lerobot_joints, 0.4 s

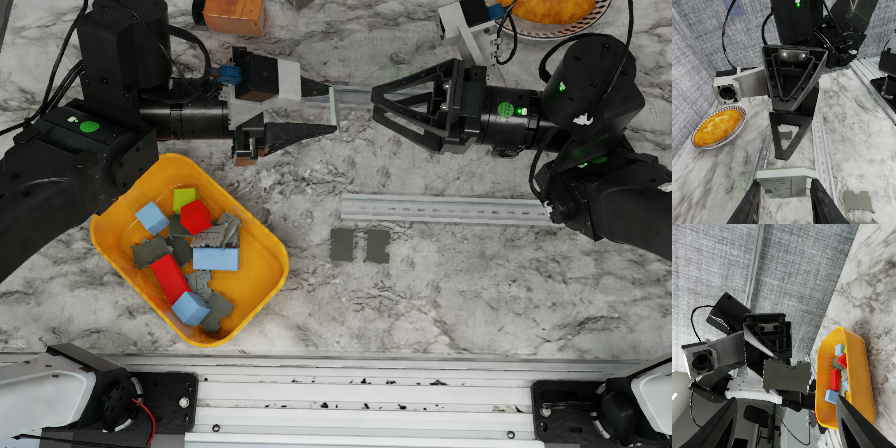R joints 23 88 37 53 -60 76, 287 -23 224, 13 99 0, 26 -4 -96, 68. L joints -22 79 50 1 57 40, 280 39 227, 13 -96 -26, -96 -6 -26, 35. Camera 7 -6 712, 30 6 -95, 2 -100 -5
{"right_j1.pos": 22.8, "right_j2.pos": 88.5, "right_j3.pos": 37.3, "right_j4.pos": 52.5, "right_j5.pos": -59.5, "right_j6.pos": 75.6, "right_grip.pos": 74, "left_j1.pos": -21.6, "left_j2.pos": 79.3, "left_j3.pos": 49.8, "left_j4.pos": 1.3, "left_j5.pos": 57.1, "left_j6.pos": 39.7, "left_grip.pos": 38}

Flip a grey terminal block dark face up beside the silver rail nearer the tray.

{"right_j1.pos": 25.7, "right_j2.pos": 90.9, "right_j3.pos": 40.7, "right_j4.pos": 49.5, "right_j5.pos": -58.9, "right_j6.pos": 78.3, "right_grip.pos": 76, "left_j1.pos": -21.5, "left_j2.pos": 79.3, "left_j3.pos": 49.9, "left_j4.pos": 1.3, "left_j5.pos": 57.1, "left_j6.pos": 39.8, "left_grip.pos": 23}
